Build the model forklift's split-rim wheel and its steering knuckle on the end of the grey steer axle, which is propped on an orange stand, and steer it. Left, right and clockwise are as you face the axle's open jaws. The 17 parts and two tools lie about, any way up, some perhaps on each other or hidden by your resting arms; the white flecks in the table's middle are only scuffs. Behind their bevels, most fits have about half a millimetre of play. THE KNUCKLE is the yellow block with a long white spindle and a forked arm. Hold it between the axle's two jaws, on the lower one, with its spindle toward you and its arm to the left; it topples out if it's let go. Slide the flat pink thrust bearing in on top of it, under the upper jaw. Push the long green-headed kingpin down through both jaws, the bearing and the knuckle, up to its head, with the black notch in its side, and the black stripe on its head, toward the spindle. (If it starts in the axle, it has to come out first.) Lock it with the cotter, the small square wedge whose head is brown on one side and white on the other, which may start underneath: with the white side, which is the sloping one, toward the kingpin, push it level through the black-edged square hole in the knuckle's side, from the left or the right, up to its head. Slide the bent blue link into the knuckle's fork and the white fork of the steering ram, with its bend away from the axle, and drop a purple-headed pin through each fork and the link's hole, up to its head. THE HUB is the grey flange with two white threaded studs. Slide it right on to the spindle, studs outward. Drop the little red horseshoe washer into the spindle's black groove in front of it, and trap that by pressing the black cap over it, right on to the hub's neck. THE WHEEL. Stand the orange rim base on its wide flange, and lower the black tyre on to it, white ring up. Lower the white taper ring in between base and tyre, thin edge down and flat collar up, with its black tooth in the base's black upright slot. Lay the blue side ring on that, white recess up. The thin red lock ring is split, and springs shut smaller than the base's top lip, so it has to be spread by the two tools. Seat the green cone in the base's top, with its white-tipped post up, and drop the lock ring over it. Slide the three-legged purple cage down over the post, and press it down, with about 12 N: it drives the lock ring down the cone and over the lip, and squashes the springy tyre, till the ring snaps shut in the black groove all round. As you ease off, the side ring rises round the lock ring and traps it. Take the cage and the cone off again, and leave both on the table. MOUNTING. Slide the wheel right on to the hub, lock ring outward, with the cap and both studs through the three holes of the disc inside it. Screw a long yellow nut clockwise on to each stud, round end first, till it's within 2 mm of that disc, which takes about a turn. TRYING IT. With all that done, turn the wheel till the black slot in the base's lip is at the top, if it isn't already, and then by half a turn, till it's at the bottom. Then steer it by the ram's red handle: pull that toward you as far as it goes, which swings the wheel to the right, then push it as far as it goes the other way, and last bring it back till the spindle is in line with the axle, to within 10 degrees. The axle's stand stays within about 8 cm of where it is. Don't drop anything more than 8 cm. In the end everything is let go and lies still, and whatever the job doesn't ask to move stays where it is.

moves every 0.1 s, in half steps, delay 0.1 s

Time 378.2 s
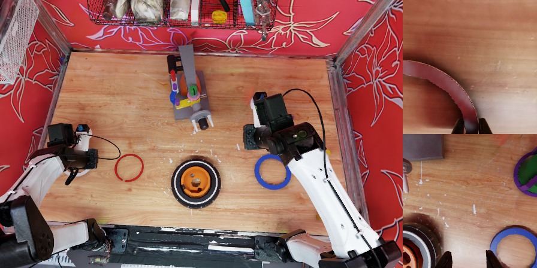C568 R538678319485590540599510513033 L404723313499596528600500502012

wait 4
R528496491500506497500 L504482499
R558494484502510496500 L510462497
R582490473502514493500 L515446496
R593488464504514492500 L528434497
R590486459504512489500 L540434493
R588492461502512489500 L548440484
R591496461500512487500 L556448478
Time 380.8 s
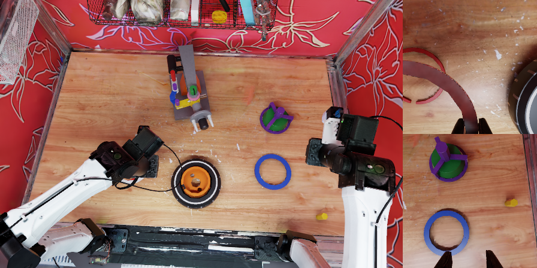C568 R581672306507588546599499487033 L461699300504597526600498492012

L567486489504488505490
L567488489504488505490
L568490491504488505490
L567492492505488506490
L567494492505490506490
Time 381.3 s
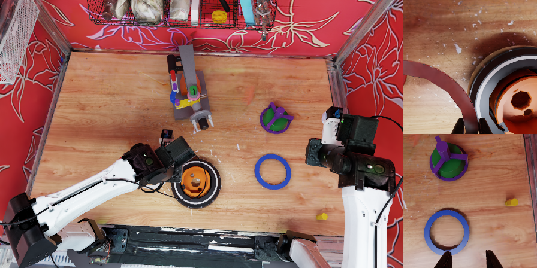C568 R581673306507589546599499487033 L478698297504597525600498493012

L567498492506492505490
L567500492506492505490
L565502493505492506490
L561506494505492506490
L553508497505492506490
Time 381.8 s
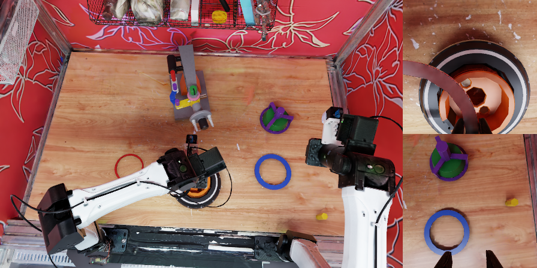C568 R581673306507589546599499487033 L496699293505597525600497493012

L540508497505492506490
L530504500505494506490
L521504501505494506490
L515504504506494508490
L511506504506496508490
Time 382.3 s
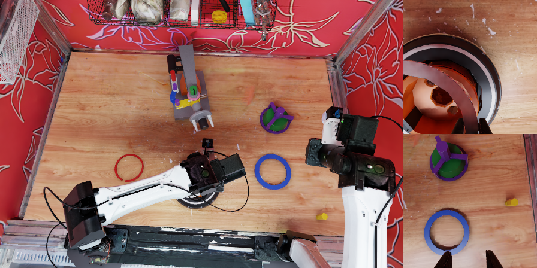C568 R581673306507589546599499487033 L507701291505597525600497494012

L506506505506496508490
L505504506506496508490
L506502508508496507490
L506502508506496505490
L505504506505496506490
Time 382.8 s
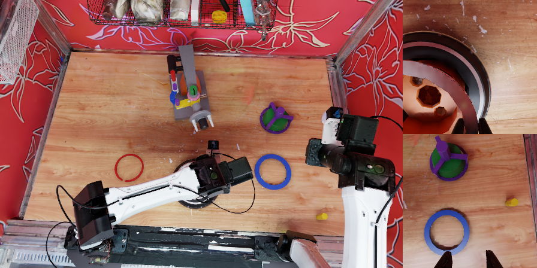C568 R581673306507589546599499487033 L511702290504597525600497495012

L499502508505496506490
L497502510505498506490
L492500509506498508490
L492500509506498508490
L490500507506498508490
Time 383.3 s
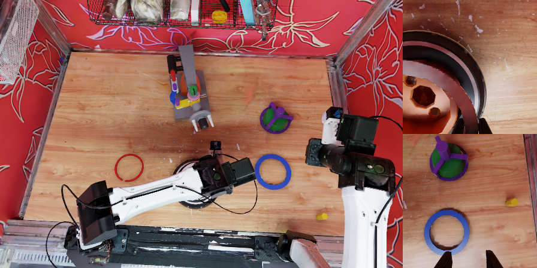C568 R581673306507589546599499487033 L512702290504597525600497495012

L489500508506498508490
L490500507505498506490
L493500508
L496500505
hold
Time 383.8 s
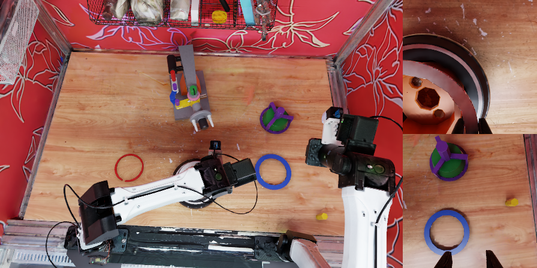C568 R581673306507589546599499487033 L511702290501596527600500495012

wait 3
L500504500500502500490
L500510500500506500490
L499514498500506500490
L497520500500506500490
L497518500500506500490
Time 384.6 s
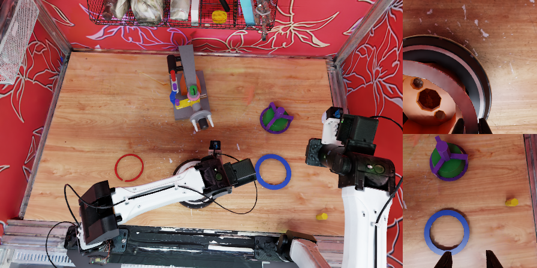C568 R581673306507589546599499487033 L511703291501596528600501495012

L500512500500506500490
L502506499502506499490
L502504499
L500504500
L497504500
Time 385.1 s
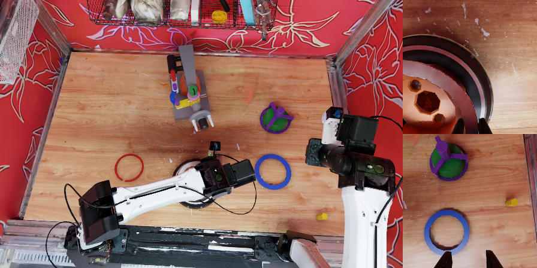C568 R581673306507589546599499487033 L511705291501596528600501495012

hold
hold
L503494500
L503492500
L500492500
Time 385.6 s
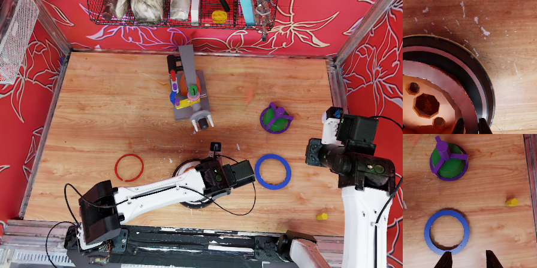C568 R581673306507589546599499487033 L510706291501596528600501493012

L500492500
L500494500
L500500500
L500506500
L500506500
L500506500
L500506500
L497504502
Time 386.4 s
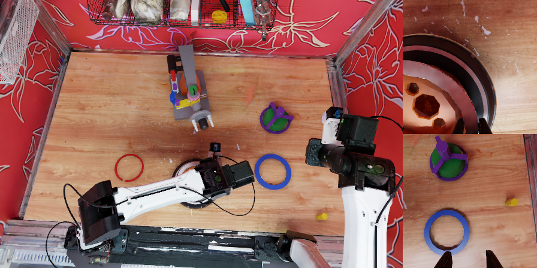C568 R581673306507589546599499487033 L510707290501596528600501492012

L494504505
L491502504
L491500502
L493500500
L494500502
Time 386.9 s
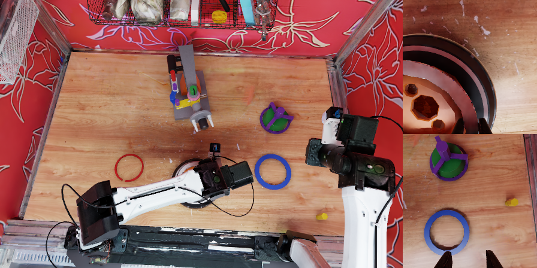C568 R581673306507589546599499487033 L510707290502596528600500492012

L494500502
L494500502
L494500502
L494500502
L494500502
L496500501
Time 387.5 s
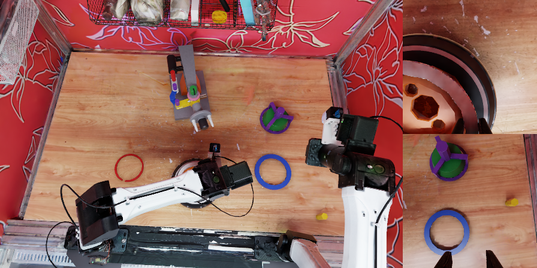C568 R581673306507589546599499487033 L510707290502596528600500491012

hold
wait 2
L497500500498498501514
L497500500498498501506
hold
hold
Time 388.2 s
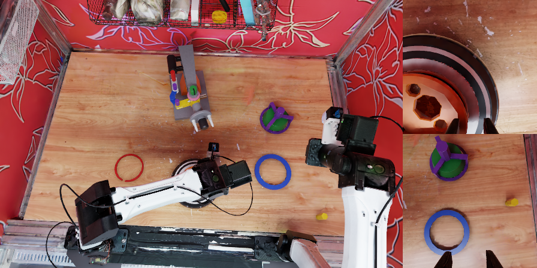C568 R581673306507589546599499487033 L509707291501596528600501492019

L506500498
L506500498
L506500498
L506500498
L506500498
L506500498
L504500499
L504500499
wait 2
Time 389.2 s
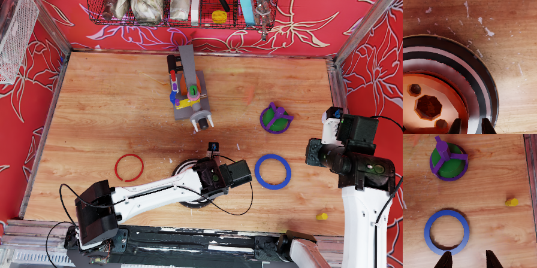C568 R581673306507589546599499487033 L509707291501596528600501492017

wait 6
L500484500
L500464500
L500446500
L493440498
L488462497
L484484495498500507500
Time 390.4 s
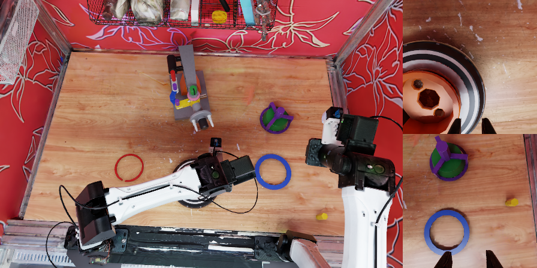C568 R581673306507589546599499487033 L511698292504596529600498493017

L484500495498500507500
L488502494
L492502496
L493502498
L494502499
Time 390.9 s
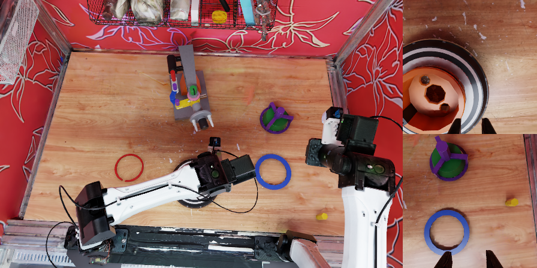C568 R581673306507589546599499487033 L510697291502596528600500493017

L496502498
L496502498
L496502498
L497502500
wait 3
R498528497487504502500
R494554492473510508500
R492580486461514512500
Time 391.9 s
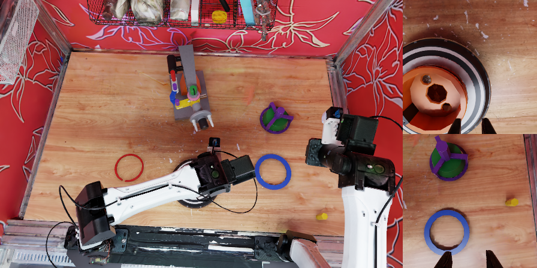C568 R581673306507589545599499487033 L509697291501596528600501493017

R490594480452518513500
R491594474452518513505
R491588474452520513505
R491588472452520513500
R489588473452520513500
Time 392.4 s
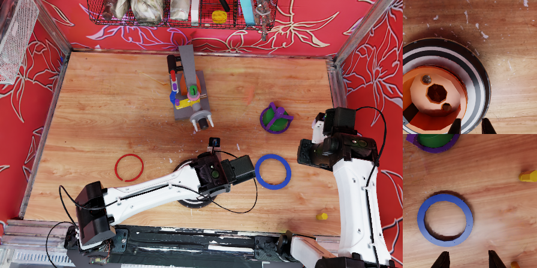C568 R580690304502598519597502478037 L509697291501596528600501493017

R490586470452520513500
R490578470454520512500
R492556473464516509500
R489546473469514509500
R489540473472512509500
